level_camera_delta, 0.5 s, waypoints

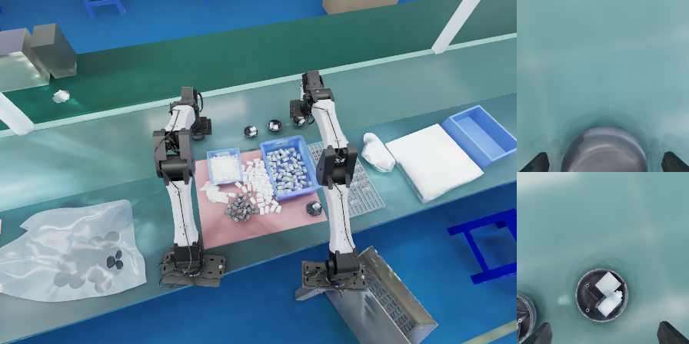R 203 856 750, -1 86 50, 100 0 3, 78. L -230 922 691, -5 94 33, 99 1 11, 82. Camera 940, 2 88 48, 100 -2 0

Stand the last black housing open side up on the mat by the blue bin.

R500498498499500500499 L499508495498500499501
